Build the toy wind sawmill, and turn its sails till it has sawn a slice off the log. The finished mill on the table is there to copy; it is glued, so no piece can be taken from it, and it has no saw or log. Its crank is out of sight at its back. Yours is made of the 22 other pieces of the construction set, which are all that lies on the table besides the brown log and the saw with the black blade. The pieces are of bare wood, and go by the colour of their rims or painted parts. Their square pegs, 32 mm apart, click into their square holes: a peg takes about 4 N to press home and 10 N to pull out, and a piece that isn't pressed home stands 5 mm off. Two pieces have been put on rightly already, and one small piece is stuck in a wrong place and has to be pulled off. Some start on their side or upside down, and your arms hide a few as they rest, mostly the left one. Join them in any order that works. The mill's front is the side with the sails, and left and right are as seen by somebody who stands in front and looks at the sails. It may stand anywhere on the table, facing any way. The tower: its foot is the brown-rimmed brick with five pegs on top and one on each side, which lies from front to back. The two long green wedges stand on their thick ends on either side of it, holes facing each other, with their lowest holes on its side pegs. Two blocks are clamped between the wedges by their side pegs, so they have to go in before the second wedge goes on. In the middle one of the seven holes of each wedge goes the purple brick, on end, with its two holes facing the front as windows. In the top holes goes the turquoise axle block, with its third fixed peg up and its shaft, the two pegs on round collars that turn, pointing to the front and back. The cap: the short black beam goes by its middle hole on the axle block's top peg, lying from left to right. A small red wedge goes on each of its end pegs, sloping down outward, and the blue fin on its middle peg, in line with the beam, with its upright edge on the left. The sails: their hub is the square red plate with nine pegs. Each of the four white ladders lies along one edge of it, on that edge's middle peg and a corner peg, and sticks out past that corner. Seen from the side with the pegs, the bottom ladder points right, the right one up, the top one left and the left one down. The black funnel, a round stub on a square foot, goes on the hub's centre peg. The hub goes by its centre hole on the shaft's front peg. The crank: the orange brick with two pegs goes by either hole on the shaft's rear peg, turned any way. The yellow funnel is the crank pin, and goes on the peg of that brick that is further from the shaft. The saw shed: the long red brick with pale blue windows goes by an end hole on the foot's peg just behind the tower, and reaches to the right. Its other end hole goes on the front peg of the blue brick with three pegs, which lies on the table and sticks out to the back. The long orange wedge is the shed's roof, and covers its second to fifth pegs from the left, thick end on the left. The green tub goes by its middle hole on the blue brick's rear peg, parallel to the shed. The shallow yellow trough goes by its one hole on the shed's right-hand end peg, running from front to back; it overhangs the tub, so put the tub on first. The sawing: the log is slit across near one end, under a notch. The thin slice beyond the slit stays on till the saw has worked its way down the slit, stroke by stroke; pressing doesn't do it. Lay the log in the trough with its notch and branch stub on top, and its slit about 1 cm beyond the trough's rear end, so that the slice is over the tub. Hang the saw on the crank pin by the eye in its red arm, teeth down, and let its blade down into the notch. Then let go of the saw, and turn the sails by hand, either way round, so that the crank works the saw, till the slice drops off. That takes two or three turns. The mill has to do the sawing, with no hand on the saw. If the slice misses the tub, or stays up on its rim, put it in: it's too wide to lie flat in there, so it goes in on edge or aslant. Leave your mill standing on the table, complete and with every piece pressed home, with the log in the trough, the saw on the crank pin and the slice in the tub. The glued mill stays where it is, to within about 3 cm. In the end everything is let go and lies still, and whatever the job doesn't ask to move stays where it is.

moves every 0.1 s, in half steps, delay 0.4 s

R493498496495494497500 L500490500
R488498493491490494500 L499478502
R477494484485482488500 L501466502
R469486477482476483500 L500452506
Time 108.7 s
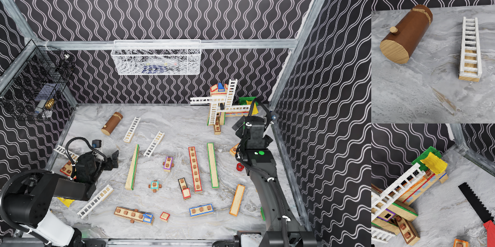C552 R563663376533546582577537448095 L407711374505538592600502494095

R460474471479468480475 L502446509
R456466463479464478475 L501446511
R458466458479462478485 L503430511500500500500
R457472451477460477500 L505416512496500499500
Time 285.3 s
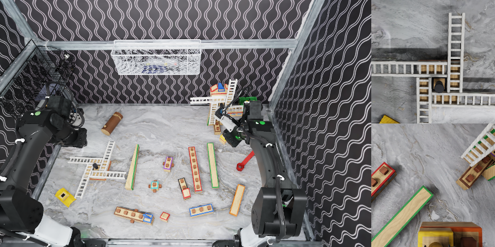C552 R536676374465577553569483570018 L396672361497594533600505496033

R412396458528482510490 L469398485547486502500
R442406470527488509490 L477420494539490502500
R444408470526490511490 L470428488531486500500
R438412469524488511490 L462432479527482499500
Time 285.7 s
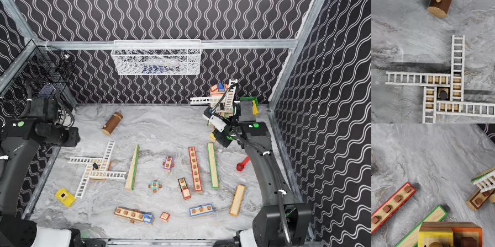C552 R524667369459573555563479575018 L393661359495586550600506500033

R422410460524484513490 L453424467527476499500
R437412466524486513490 L468428473525482500500
R441414466524486513490 L468430465519482499500
R439416465521486514490 L460438456513478497500
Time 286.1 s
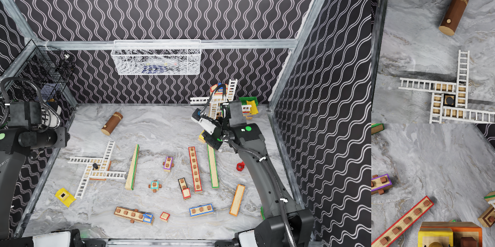C552 R514662364454571553557478579018 L389652355491579561600506507033

R425418457521484514490 L449444445507472496500
R439420463521486514490 L468452458507480498500
R441424464519488513490 L480456459507484498500
R439424463517486515490 L482460460505484495500
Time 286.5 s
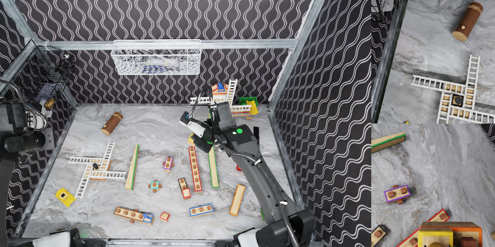C552 R503660359449570549550478584018 L383646350484576563598505518033

R425424457516484517490 L476460452505480495500
R439430465514486516490 L482462466507484498500
R440442467513488514490 L491470473507488498500
R434448468509488513490 L492472475507490498500
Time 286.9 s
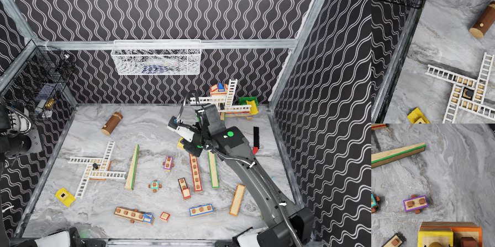C552 R495659353444570545544479587018 L377642344479577560596504528033

R419448462509484513490 L486468474507486498500
R436446468510486515490 L490468483508490500500
R439448471508488515490 L496472493510494501500
R435450472509488513490 L498480501510498501500
